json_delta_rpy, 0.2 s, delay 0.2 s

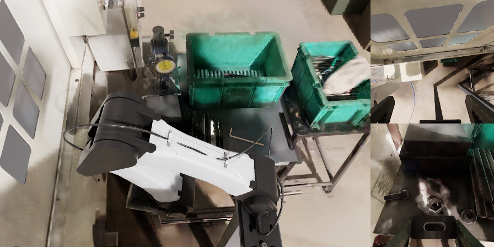R 196 -352 20, 9 -84 -53, -99 -13 4, 53. L 272 232 471, 49 -1 -87, -1 -100 0, 92. Camera 157 5 776, -1 -54 -84, -100 0 1

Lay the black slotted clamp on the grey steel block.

{"right": {"position": {"x": 7.6, "y": -30.8, "z": 26.9}, "rotation": {"roll": -2.0, "pitch": 0.0, "yaw": -6.0}, "grip": 0.46}}
